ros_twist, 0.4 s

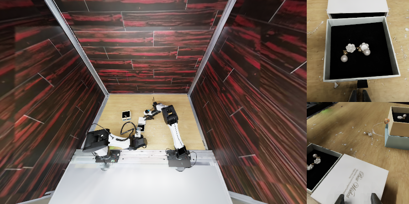R 337 7 47, -38 86 -36, 92 40 -1, 33. L 178 48 19, 74 -8 -66, -11 -99 0, 9. Camera -110 -93 893, 63 1 -78, 0 -100 -1

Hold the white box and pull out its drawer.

right_twist: {linear: {x: 0.000, y: 0.000, z: 0.000}, angular: {x: 0.00, y: 0.00, z: 0.00}}
right_gripper: {position: 0.032}
left_twist: {linear: {x: 0.001, y: 0.000, z: 0.000}, angular: {x: 0.00, y: -0.01, z: 0.01}}
left_gripper: {position: 0.009}
